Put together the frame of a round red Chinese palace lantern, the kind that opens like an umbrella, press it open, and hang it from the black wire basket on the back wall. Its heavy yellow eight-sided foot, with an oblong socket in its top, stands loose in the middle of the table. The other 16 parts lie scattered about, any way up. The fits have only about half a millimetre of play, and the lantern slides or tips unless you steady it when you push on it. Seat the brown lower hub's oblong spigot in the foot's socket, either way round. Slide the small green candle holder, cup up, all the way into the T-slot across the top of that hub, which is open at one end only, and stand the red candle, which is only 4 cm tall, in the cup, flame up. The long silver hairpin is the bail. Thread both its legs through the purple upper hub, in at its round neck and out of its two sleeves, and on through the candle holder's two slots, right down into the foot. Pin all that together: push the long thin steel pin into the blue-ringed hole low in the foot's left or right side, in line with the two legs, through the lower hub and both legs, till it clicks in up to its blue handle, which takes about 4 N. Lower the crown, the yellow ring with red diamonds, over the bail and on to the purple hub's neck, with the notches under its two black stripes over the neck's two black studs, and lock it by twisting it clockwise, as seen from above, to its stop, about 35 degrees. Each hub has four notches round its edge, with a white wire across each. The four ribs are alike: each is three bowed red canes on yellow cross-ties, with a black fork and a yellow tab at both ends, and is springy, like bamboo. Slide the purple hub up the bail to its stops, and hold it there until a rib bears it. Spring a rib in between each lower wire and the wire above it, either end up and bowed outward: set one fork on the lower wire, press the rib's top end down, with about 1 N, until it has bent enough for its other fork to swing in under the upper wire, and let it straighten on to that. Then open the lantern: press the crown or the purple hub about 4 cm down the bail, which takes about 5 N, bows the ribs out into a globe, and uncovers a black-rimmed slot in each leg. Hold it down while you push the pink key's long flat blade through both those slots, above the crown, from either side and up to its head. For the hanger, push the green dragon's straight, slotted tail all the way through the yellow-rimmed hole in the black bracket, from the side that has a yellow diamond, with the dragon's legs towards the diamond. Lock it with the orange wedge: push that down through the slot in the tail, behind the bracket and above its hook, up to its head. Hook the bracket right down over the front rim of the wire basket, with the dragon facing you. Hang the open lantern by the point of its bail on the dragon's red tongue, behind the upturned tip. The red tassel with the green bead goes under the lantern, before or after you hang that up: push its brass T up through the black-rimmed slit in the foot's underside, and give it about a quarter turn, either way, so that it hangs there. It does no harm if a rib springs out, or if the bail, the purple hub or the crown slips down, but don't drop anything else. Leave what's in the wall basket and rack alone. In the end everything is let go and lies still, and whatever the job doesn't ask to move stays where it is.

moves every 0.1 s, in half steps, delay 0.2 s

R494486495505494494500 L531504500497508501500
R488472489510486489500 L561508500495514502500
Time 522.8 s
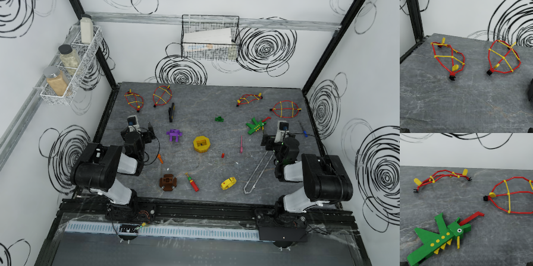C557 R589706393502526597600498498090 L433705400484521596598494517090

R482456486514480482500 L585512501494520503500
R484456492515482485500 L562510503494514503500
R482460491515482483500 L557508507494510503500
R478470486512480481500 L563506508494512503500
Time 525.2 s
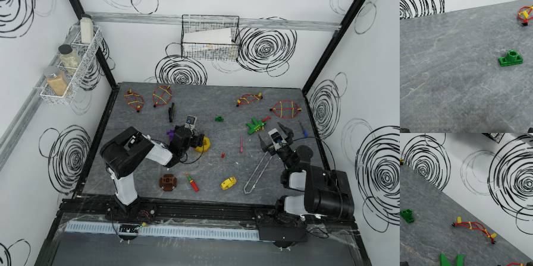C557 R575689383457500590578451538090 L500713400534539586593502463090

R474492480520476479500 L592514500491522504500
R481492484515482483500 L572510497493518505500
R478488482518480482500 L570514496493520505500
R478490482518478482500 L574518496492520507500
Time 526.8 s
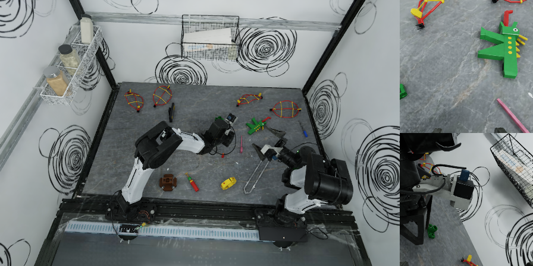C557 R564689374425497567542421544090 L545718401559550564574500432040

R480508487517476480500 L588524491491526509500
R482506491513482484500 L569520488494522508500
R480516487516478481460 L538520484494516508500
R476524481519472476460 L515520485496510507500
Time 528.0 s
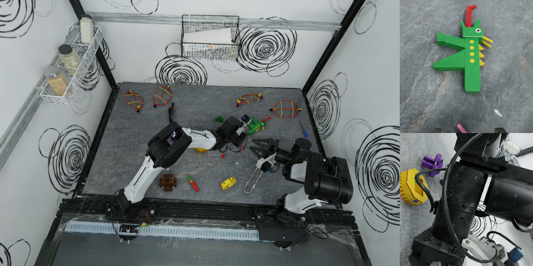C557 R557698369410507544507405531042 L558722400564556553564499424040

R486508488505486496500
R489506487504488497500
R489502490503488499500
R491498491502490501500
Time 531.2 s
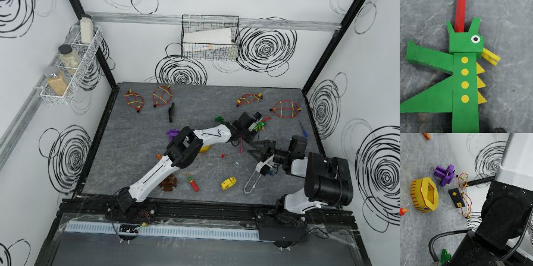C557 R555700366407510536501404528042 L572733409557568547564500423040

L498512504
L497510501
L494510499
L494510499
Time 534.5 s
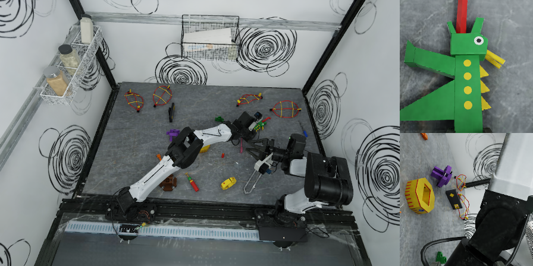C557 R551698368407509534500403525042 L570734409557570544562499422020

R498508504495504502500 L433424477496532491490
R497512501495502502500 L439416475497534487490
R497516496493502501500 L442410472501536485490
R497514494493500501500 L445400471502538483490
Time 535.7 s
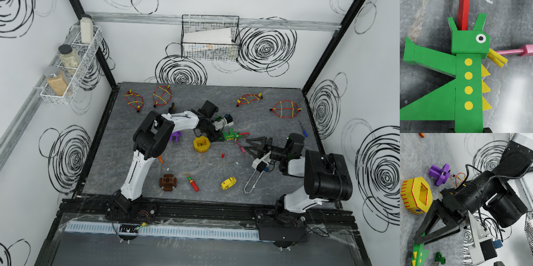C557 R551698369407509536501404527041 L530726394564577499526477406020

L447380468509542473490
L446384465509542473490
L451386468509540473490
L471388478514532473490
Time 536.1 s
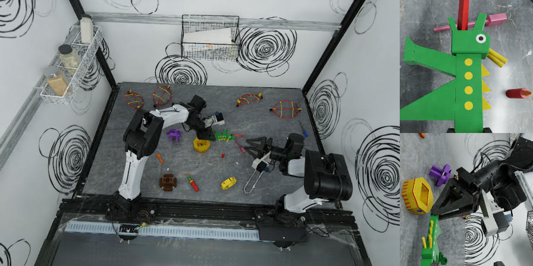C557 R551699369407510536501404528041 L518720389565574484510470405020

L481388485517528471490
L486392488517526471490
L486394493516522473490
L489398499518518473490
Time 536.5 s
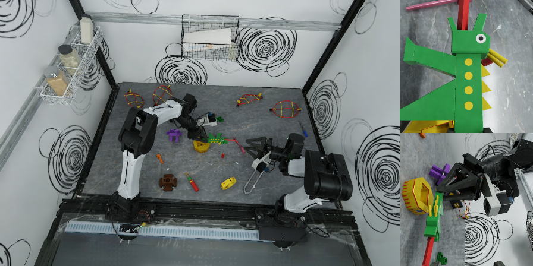C557 R551699369407510536501404527041 L511717384564572472498466406020

L494404499518516473490
L498410499517514475490
L499410502517512475490
L500412504517510475490
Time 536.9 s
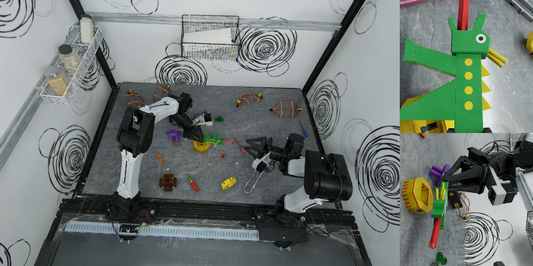C557 R551699369407510536501404527041 L507713383564570467491464407020

L500416504517510475490
L502418505516508477490
L510422507518506478490
L513424509518504478490
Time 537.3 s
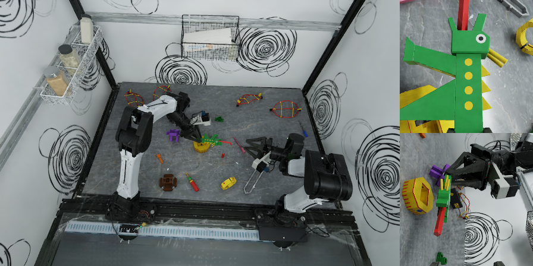C557 R551699369407510536501404527041 L504711382563569464487464408020

L515428510518504478490
L516428513518502478490
L518428514518502478490
L517428515518500478490
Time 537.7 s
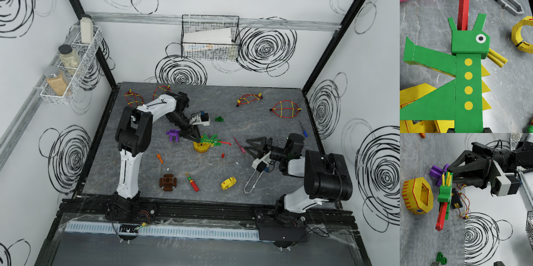C557 R551699369407510536501404527041 L504711381563568463485464408020

L513434514517500480490
L511446510515500485490
L507468508510500489490
L503492506
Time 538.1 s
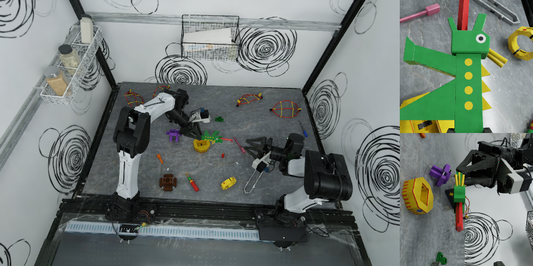C557 R551699369407510536501404527041 L505703382568565467483470406020

L501508503
L499510502
L500510500
L498510499
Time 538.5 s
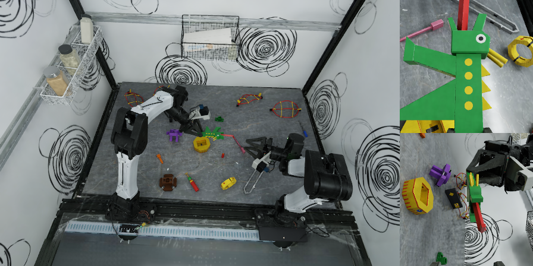C557 R551699369407510536501404527041 L506701383570564469482474405020

L496510498
L497510496
L497510496
L497510496
L499508497
L498508499
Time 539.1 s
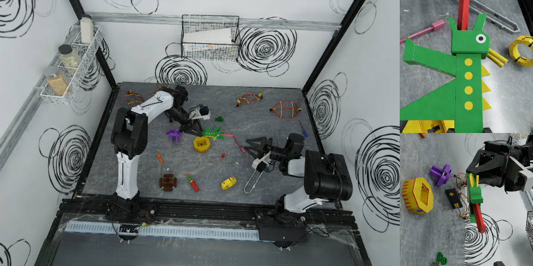C557 R551699369407510536501404527041 L506701383570564469482474405020

L498506499
L498506499
L500506500
L500504500
L500504500
L500504500
L500504500
L500504500
L500504500
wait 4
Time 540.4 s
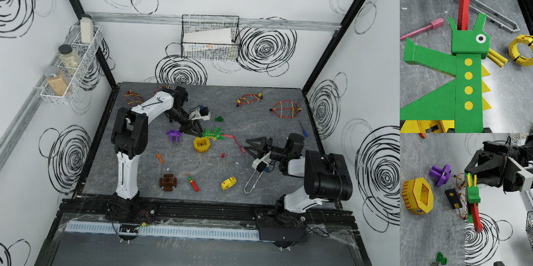C557 R551699369407510536501404527041 L506702383570564468482473405020

hold
R473488509500496500500
R447478515498490499500
R435472521498490499500
R434482536495492497500
R434498545493492496500
R438508547491494495500
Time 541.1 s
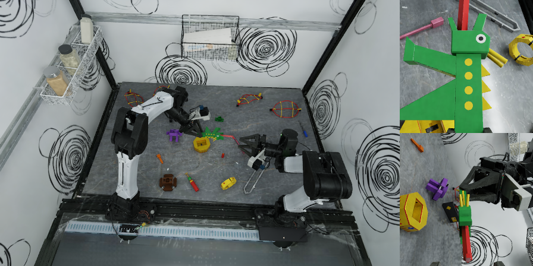C557 R542694370404509527498403526041 L506702383570564468482473405020

R447522542491496495500
R459528535491500495500
R465532533493500496500
R471526530
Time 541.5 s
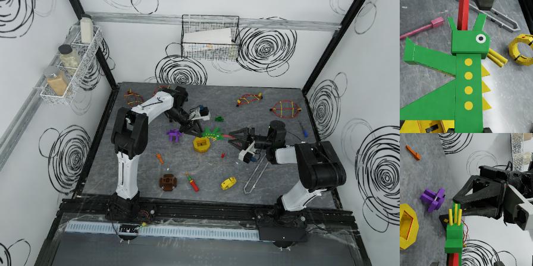C557 R532695375402511519495404527041 L506702383570564468482473405020

R478518525499502497500
R479512518
R480508517
R479510514
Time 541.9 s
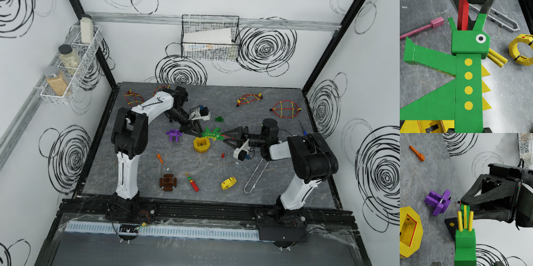C557 R528698378402512517493404529041 L506702383570564468482473405020

R481510515
R484508514498506499500
R485508515498506499500
R488506514498506499500
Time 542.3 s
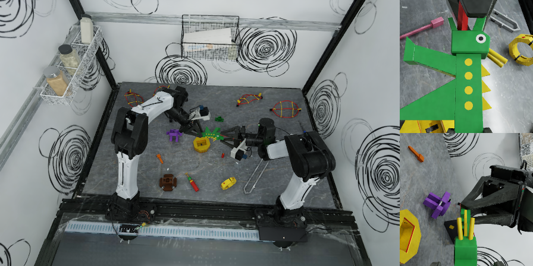C557 R525698379402512516493404528041 L506702383570564468482473405020

R491508513498506499500
R494506511
R496508512
R497508510
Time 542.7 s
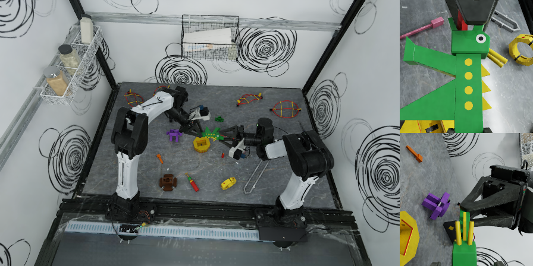C557 R524698379402512517493404529041 L506702383570564468482473405020

R497508510
R496506507
R497502505
hold
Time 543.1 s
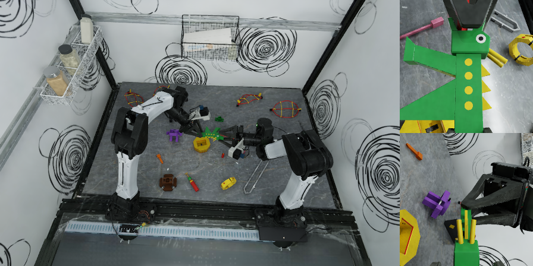C557 R524699380402513518493405529041 L506702383570564468482473405020

hold
hold
R501502498500500500460
R501502498500500500460
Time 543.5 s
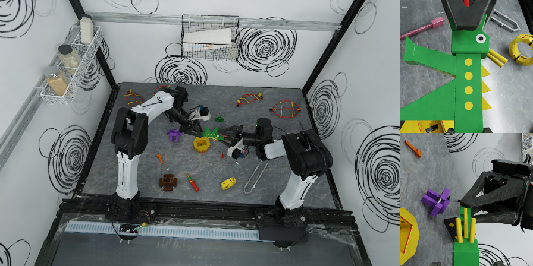C557 R523699380403513519493405529041 L506702383570564468482473405020

R501502498500500500480
R501500498500500500483
R501500498500500500483
R501500498500500500483
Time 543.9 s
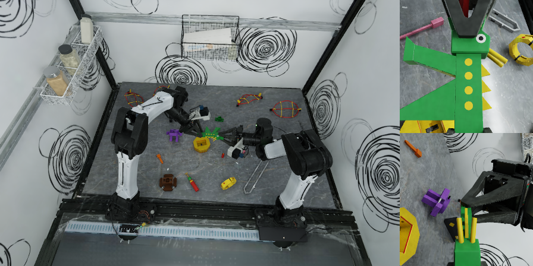C557 R523699380403513519493405529018 L506702383570564468482473405020

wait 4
L500500500500500500514
L500500500500500500512
L500500500500500500511
hold
hold
hold
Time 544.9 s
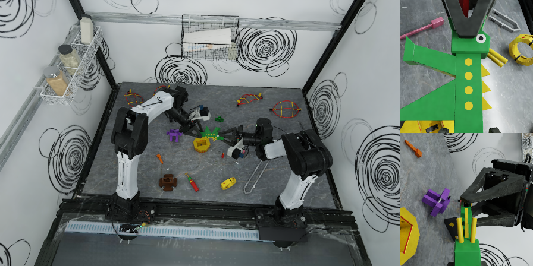C557 R523699380403513519493405529018 L506702383570564468482473405032

L477484513501496503500
L456466524500494504500
L453464525500494504500
L452476532500482509500
L458496528496470516500
L458502533494460520511
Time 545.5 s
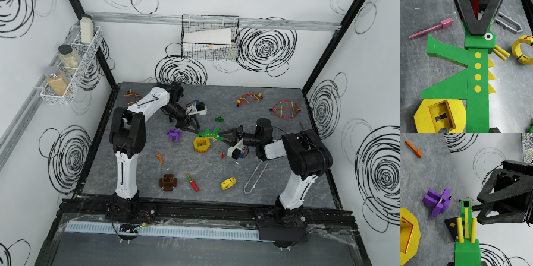C557 R524700380403513519493405530018 L501697388571565473487474404032

L458494541498454521511
R493488505486500509490 L455482551503450520506
R486476511472500515490 L455478556506448519500
R480468517459500522490 L455480556505446521500
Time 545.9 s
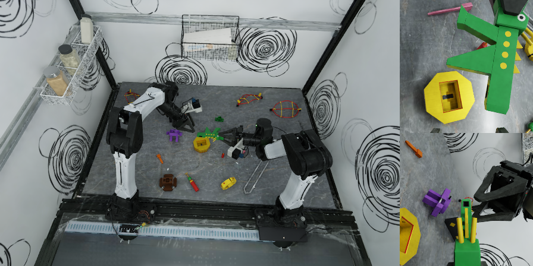C557 R524699380403512519494405531018 L495700393568571482508468406042

R474466520452500523490 L454484557505446521500
R474460525450500526490 L454484557505444521500
R474456525450500526490 L452484558505444521500
R475458526450502528490 L450482557505444521500
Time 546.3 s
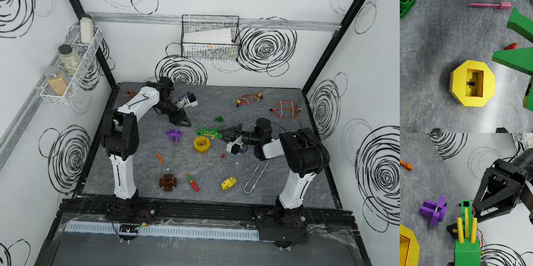C557 R521696382402507518503413550018 L490700400563578497534469411042

R475458526450502528490 L449480559505444521500
R477458527450502528490 L448478561508444520500
R479458527450504528490 L449472564510444521500
R481458528450504528490 L449466568511444522500
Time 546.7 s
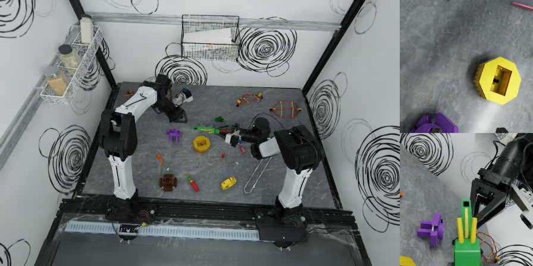C557 R517691384401499517513430570018 L484702406553585508558471424042

R479460527450504528490 L450464571512442520500
R481462528450506528490 L448470570511442522500
R481464528450506528490 L447482567509442522500
R484464527450506528490 L448488565506442523500
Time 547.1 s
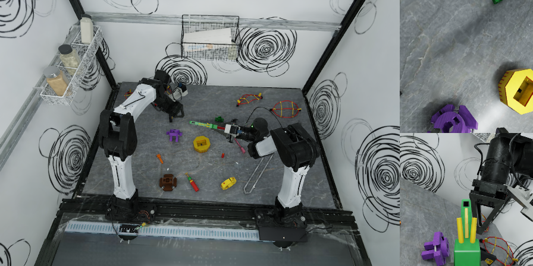C557 R515687386402492518520452585018 L478700413541589521577479440042

R483464529449506530490 L448496561503444524500
R484464530449506530490 L446500556501442523500
R484466530449508530490 L446498553500442522500
R484466530449508530490 L444496552501442525500
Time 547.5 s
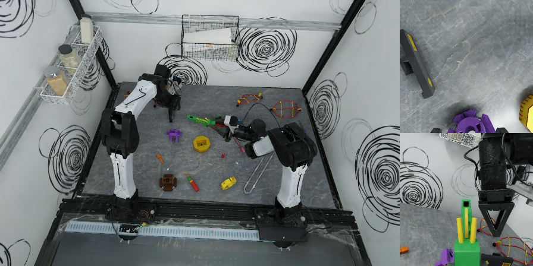C557 R512683387404486522525478594018 L473699422525592530592488462042

R484466530449508530490 L444494552501442525500
R486464531450508531490 L454496532501458521500
R486460531452508532490 L465496516500472513500
R487458529453508530490 L474496502500484509500
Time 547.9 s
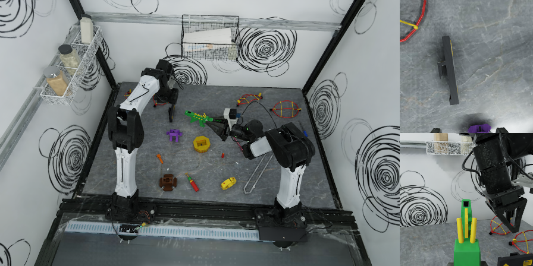C557 R509680389406482528527507596018 L467699430509594533599496485042

R487456529453508530490 L484492505503490508500
R488454528453508530490 L487492507505494507500
R489450526453508530490 L488492510505494507500
R490444524455508531490 L489492508504496505500
